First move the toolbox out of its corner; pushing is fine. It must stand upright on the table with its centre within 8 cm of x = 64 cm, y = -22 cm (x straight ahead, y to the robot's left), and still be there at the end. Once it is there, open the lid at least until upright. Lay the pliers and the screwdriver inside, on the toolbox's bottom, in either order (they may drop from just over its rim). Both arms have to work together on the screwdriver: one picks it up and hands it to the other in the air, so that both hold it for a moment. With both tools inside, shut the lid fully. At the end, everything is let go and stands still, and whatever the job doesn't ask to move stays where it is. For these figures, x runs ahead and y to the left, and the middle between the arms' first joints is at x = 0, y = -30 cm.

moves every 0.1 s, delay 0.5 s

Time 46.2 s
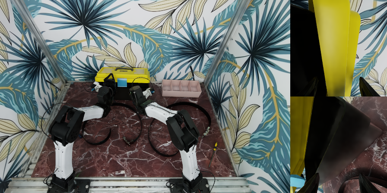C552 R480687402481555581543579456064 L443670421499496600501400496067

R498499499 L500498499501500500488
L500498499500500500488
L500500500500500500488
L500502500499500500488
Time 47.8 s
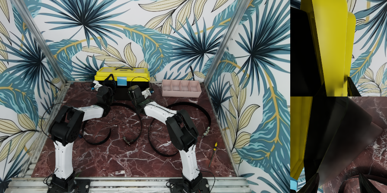C552 R479687402482557580543578455064 L443666421499491600500400491028

L500509499497500501500
L500510499497500501500
L499510500497500501500
L500509500
L500509500
L501509500
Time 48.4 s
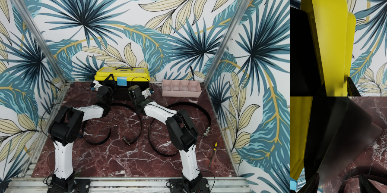C552 R479687402482557580543578455064 L443666421499492600500400492028

L500509500
L500509500
L500509501
R497498488500499505500 L497503494499496501500
R494496477499498511500 L494497487500493501500
R496498464497497511500 L493494481501491501500
R496494458497495510500 L494491480501491501500
R494484468500496509500 L494491487502492501500
R494482482501497508500 L495486493503494501500
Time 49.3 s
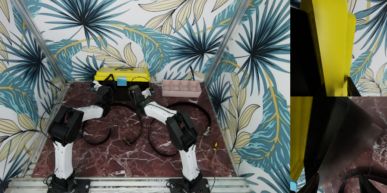C552 R479687402482557580543578455064 L443666421499492600500400492028

R495487491501498506500 L496481497504495502500
R498493492500498504500 L496475501505495502500
R498494492500498503500 L495471503505495502500
R499495491499498502500 L495468505506495502500
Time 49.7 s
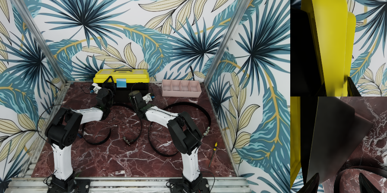C552 R480691393478559578540578452064 L443666415495493600501400493028

R499494493 L495466505507495502500
R498494495 L495464505509495501500
R499498496 L494462505510495501500
R500503497 L494460505511495501500
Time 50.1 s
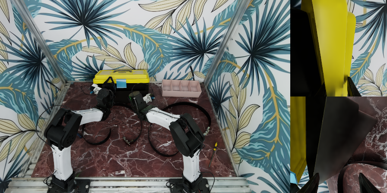C552 R479688392476557579537580453064 L443666414493494600501400494028

R501505498 L495458505512496500500
R501504499 L495456505512496500500
R501503500 L496457504513496500500
R501502500 L496458503513497500500
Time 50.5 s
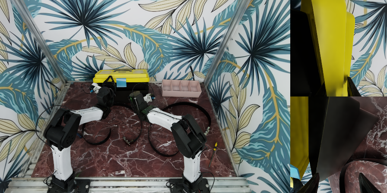C552 R478686390473556579535582454064 L443665415492496600501400496028

L496458502513497500500
L497459502513497500500
L496459502513497500500
L496459502513497500500
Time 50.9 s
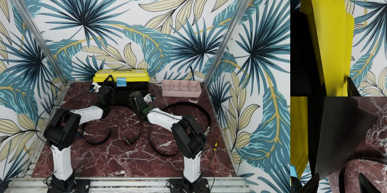C552 R478686390473557578536581453064 L442664416491497600502400497028

L497461501513497500500
L497465500512498499500
L497468499512499498504
L498469498512499497500
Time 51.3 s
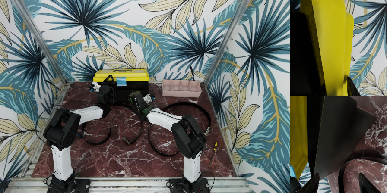C552 R479686390473557578536581453064 L442664416491497600502400498028

L498471498512500497500
L498473498511500496500
L499475498510500495504
L499477498510501495500
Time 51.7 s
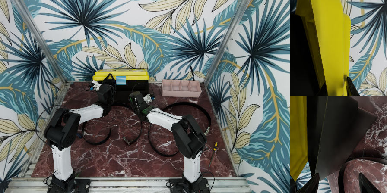C552 R479686390473557578536581453064 L442662417490497599505400497026

L499478498509501495500
L500482498507501495504
L500484498506501495500
L500486498506501496504
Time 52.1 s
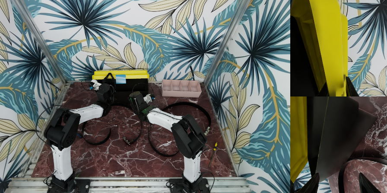C552 R479686390473557578536581453064 L442660417489494599507400495023

L501489498504501497500
L501491499503501497504
L501493499502501498500
L502495499502501499504
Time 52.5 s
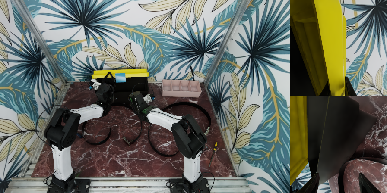C552 R479686390473557578536581453064 L441658417488491599506401492019

L502496499
L502497499
L502498499
L502498500
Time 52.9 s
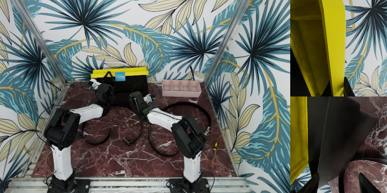C552 R479686390473557578536581453064 L441656417488488599504401489015

L502498500
L502498500
L502498500
L502498500
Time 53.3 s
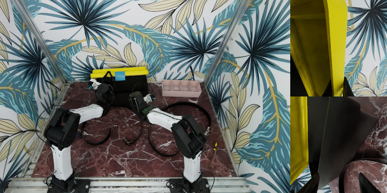C552 R479686390473557578536581453064 L441655417487487598502401487014

L501498500
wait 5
R496505509496503504500 L500495505499500501520
R491510517491505507500 L500491510498500502520
R487509528490507510500 L498488513499500500537
R485508532490507511500 L496490514498500498525
R490511528493505509500 L496494512499499496522
R492514522496504507500 L496500510498499496508
R495524512497502504500 L497503508499500495500
R496529507498501503500 L499506507499501495500
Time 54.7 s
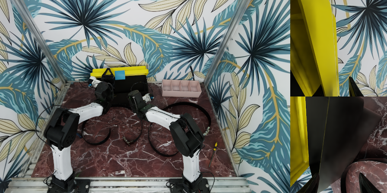C552 R476687393473558577533581450064 L441651419488485598506401486039

R498521505498500502500 L500503512500504495500
R499513502 L500499517501507495500
R500509500 L500499523500507495500
R501509500 L500500526499505495500
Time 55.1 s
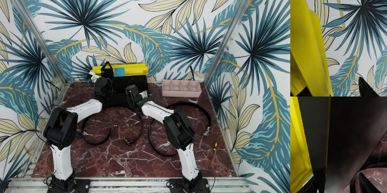C552 R472691401473560575524580445064 L441646422489484598508401485066

R501509498 L502504529499503494500
R500509497 L503507531498501494500
R500509496 L505510532498501493500
R501509495 L505512532498501493500
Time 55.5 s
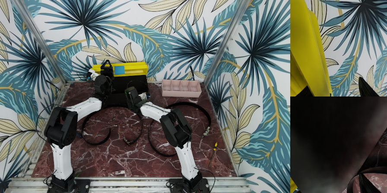C552 R471694402473560575524580445064 L441644425492483598508402484066

R501510494497501501500 L504515530498502493500
R501511492497501500500 L503517528497502493500
R501511492496500500500 L502518520497502493500
R501511491496500499500 L500520519496502493500
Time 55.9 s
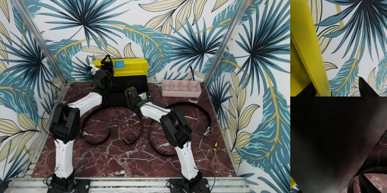C552 R471694403473560576523580445064 L441642434494482598509402482066

R500511490496500499500 L499521518496501493500
R500511489496500499500 L499521517496501493500
R500511488496499498500 L499522515496501493500
R499511488496499498500 L498523514496501493500
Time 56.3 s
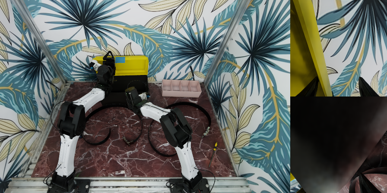C552 R471694403473558577521581446064 L442642442494480598509402481066

R499512487495499498500 L498524514496501493500
R499512487495499498500 L498524513495501493500
R499512486495499498500 L497524513495501493500
R499512487495499498500 L497524514496501493500
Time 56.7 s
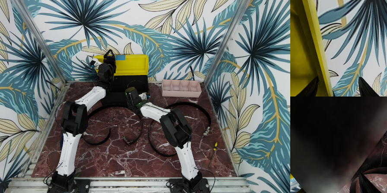C552 R471694403473558577520582446064 L442642446494479598508402480066

R499512486495498498500 L496523514496500493500
R499512487495498498500 L496523512496500493500
R499512487495498498500 L497522509495500493500
R499512487495498497500 L497522507495500493500
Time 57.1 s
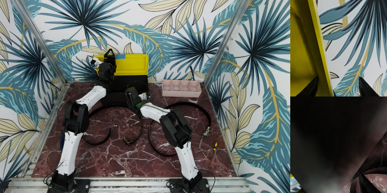C552 R471694403473557577520582446064 L442643449495479598508403479066

R499511488495498497500 L496522506495500493500
R500511490495498497500 L495521506495500493500
R500510492496498497500 L494521506495499493500
R500510494496499498500 L494521506496499493500
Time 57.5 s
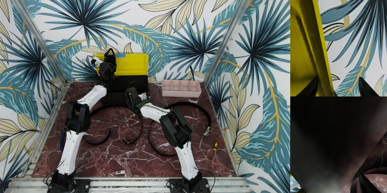C552 R471694403473557578519582446064 L442643451495478597508403478066

R501510495497499498500 L494520506496498495500
R501509496497499498500 L494519505496498497500
R501509497497499498500 L496519504495498499500
R500509497497499498500 L498518504495499500500
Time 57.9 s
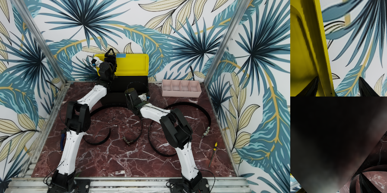C552 R471694401473557577519582446064 L443643451496478598507403478066

R500509498498499498500 L502517503495500501500
R500509498498499498500 L503517503495500502500
R501509498498499498500 L504516502495500502500
R500508498 L503514502496500502500
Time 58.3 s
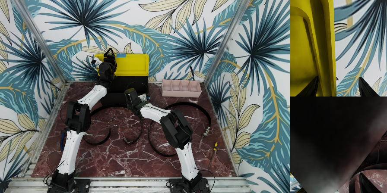C552 R471694401473558577520581445065 L441644452495478597501403478066

R500508498 L504512501496500502500
R500508498 L503511501497500502500
R500508498 L502508501497500502500
R500508498 L501505501
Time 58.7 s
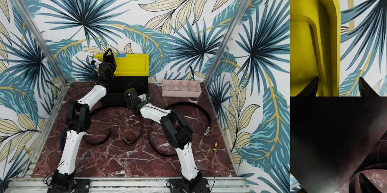C552 R471694401473558577520581445065 L440645452493478597500402478066

R500508498
R501508498
R500508498
R500508498 L500498499
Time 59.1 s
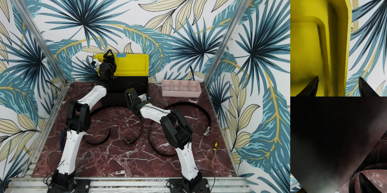C552 R471694401473558577520581445065 L440647452493481598501402481066

R500508498 L500498499
R501508498 L500498499
R500508498 L500497499
R500508498 L500496499
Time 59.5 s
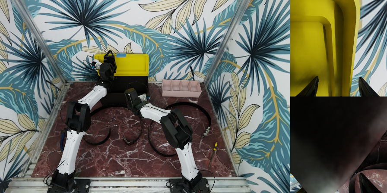C552 R471694401473558577520581445065 L440648453493483598502402483066

R500508498 L500496499
R500508498 L500496499
R502504499497499497510 L499491485504500498500
R503500501495499496510 L498485471506500498500
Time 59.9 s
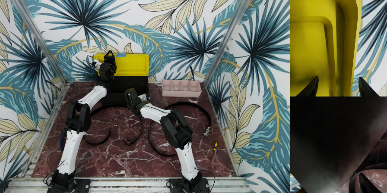C552 R471694401473558577520581445065 L440649453493483598503401483066

R503496503495499496505 L498476463508499497500
R503483506497500498505 L499469456506499498500
R502473509500501500505 L499472453504499500500
R502472512503501502500 L498469461505500499500
R503459512506503503500 L495465462503499503500
R504445512509504504500 L491469460499499508500
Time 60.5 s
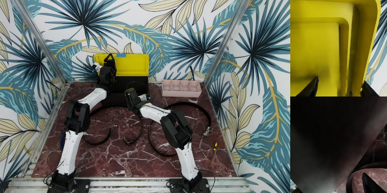C552 R471695399474562574523578442075 L440653449493484598503401484066

R504444513510505505500 L491474466499499507500
R512438505512507502500 L491476466497499509500
R519432497515510500500 L489482466494499511500
R519432499516511501500 L491489469493499510500
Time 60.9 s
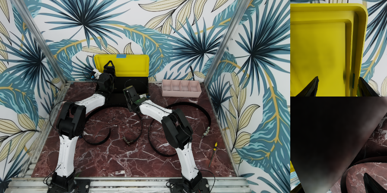C552 R472695397477570567529571436080 L441657437494489599506401490066

R523436495517512499500 L490488469493499510500
R527439497518514499500 L489488469494499510500
R530439500519515500500 L489492468493499510500
R530433500521516501500 L488491466493498510500
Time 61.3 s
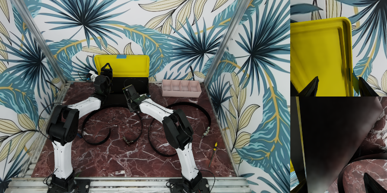C552 R474693394480574564532567433080 L438656427494495600515401496066

R530430500522516502500 L487490465492498511500
R528434501522516503500 L488491467492498510500
R529437499522515502500 L486492466492498511500
R530440497521515501500 L485496464491498512500
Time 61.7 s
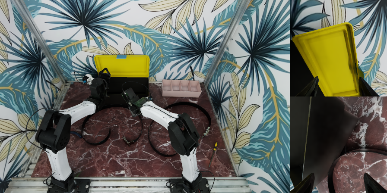C552 R480690382491578561540559430080 L434658418493504600526404506066

R526444502521514503500 L486498467492498511500
R527446501520512503500 L485500466490499512500
R529450499519510503500 L483502463489499512500
R523453505519509505500 L486501470491499510500
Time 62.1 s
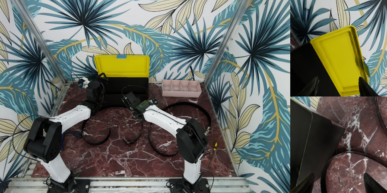C552 R488685373502577563544556430080 L431659408491513599536408516066

R524455506518506506500 L484504469490500509500
R527459507516502505500 L482508467488500509500
R522461510516502506500 L484508471489500507500
R524463512515502506494 L483507472489501506506
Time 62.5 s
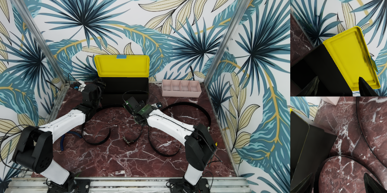C552 R497682363513576563549551429080 L426662397488524596547416527066

R526467514515501506494 L480509473488501506506
R526471514514502506500 L481510474488502505500
R528471513514501506500 L480511473487502505500
R527470514514500506500 L480512473487502505500
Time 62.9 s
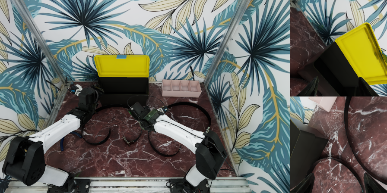C552 R505682356515577562554546430080 L423665389487533594554423535066

R525472515515500506500 L481512474488502505500
R526472515515500505493 L479514473487502505506
R527474514514499504493 L478514473487503506506
R525473516515499504500 L480513475488502505500
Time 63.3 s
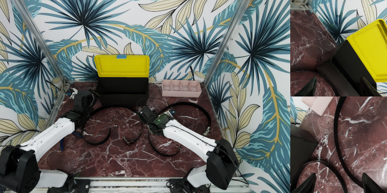C552 R515684351518578560560540430074 L417668382485543589558431543072

R527474515515499503500 L480513474488502505500
R528475514515498502500 L480514474487503506500
R525475516515498502500 L480512475488502505500
R527475516516498502494 L479513474488502506505
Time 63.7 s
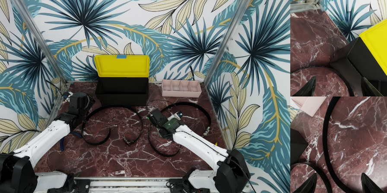C552 R528687345519581556566532432068 L410674374483555582563442552077

R529476516516497501494 L479514473487502506505
R526476518517498501500 L481512475489502505500
R527475518517497500500 L479513475488502506500
R529475519517497499500 L478514474487503506500
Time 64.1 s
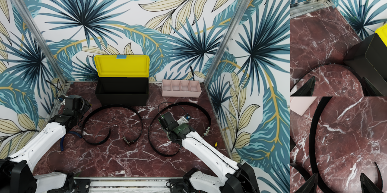C552 R537690341520583553570525433068 L404679368480563575566452558077

R528474521518498499500 L481511477489502505500
R530474521518497498494 L480512475488502506506
R533475520519495496494 L479513474488502506506
R532474522520496496500 L481511477489502506500
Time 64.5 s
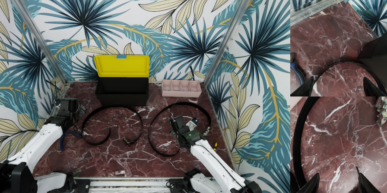C552 R547693335520585549574520436063 L397685362477571566569464563082

R534472523521495494500 L480512476489502506500
R538470526521494491500 L479513476488502507500
R538469528522495490500 L479513478489501506500
R542469527522494487494 L479513478489500505506
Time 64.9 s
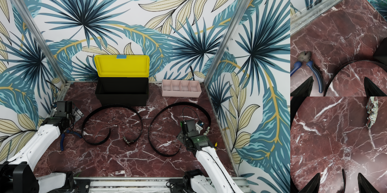C552 R557697331519587546577515438059 L390690356473578557572477566086

R547468527522493485494 L479515479489498505506
R549467527522494483500 L480515479490497504500
R554467526521494480500 L486510484492498503500
R557468524520493478500 L492503490496499502500
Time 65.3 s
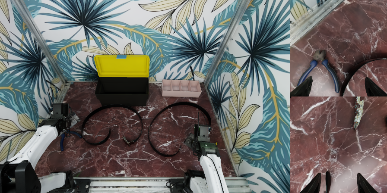C552 R567701325519588544579513440057 L383696349469583546574490567087

R560468523519494476500 L495499494
R558468520517497477493 L496498495
R552468520516499478493 L496498495
R550467518515501479500 L497498496
